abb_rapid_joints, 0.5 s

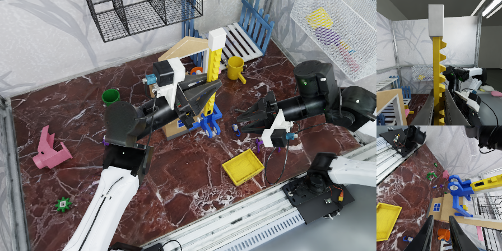R joints 31 45 49 -37 -36 -81, 166 -92 270, 30 85 -43, 58 19 79, 30. L joints -37 67 54 39 49 -18, 194 -1 444, 2 -96 29, -100 -4 -3, 16. Camera -105 181 857, 47 -21 -86, -40 -92 0
T_ROB_R: MoveAbsJ [30.7,45.1,49.1,-37.1,-35.6,-81.3], vmax, fine, tool0;
T_ROB_R: g_MoveTo 29.5;
T_ROB_L: MoveAbsJ [-36.5,67.3,54.1,39.3,48.5,-18.4], vmax, fine, tool0;
T_ROB_L: g_MoveTo 16.2;

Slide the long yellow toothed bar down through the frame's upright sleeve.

T_ROB_R: g_MoveTo 30.0;
T_ROB_L: MoveAbsJ [-36.6,67.3,53.8,38.3,48.5,-18.4], vmax, fine, tool0;
T_ROB_L: g_MoveTo 0.0;
